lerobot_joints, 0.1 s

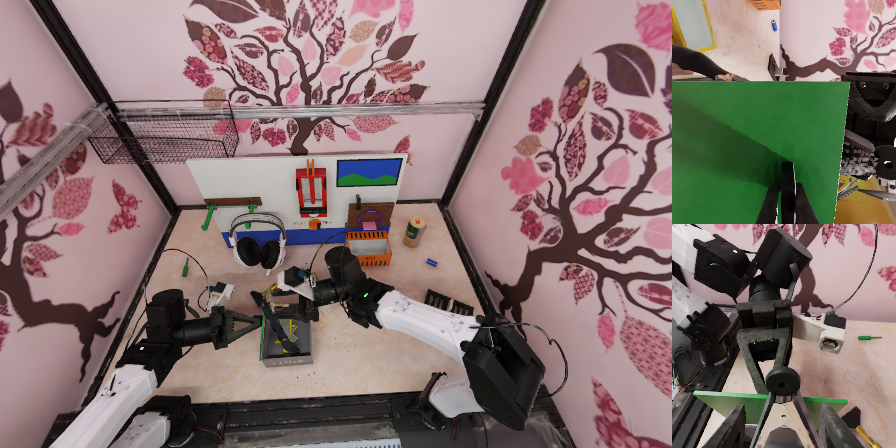R joints 43 83 51 13 -49 -16, 204 63 231, -8 97 -23, 100 8 1, 49. L joints -4 50 20 -5 70 -56, 186 129 172, 20 -96 -21, 1 -21 98, 8. Camera -73 -51 817, 66 -4 -75, -5 -100 1
{"right_j1.pos": 43.2, "right_j2.pos": 83.3, "right_j3.pos": 50.8, "right_j4.pos": 12.5, "right_j5.pos": -49.4, "right_j6.pos": -16.5, "right_grip.pos": 53, "left_j1.pos": -4.5, "left_j2.pos": 49.6, "left_j3.pos": 20.4, "left_j4.pos": -5.1, "left_j5.pos": 69.9, "left_j6.pos": -55.7, "left_grip.pos": 9}

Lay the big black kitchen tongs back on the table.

{"right_j1.pos": 45.3, "right_j2.pos": 84.5, "right_j3.pos": 52.0, "right_j4.pos": 15.3, "right_j5.pos": -46.1, "right_j6.pos": -14.7, "right_grip.pos": 54, "left_j1.pos": -4.5, "left_j2.pos": 49.6, "left_j3.pos": 20.4, "left_j4.pos": -5.1, "left_j5.pos": 69.9, "left_j6.pos": -55.7, "left_grip.pos": 0}
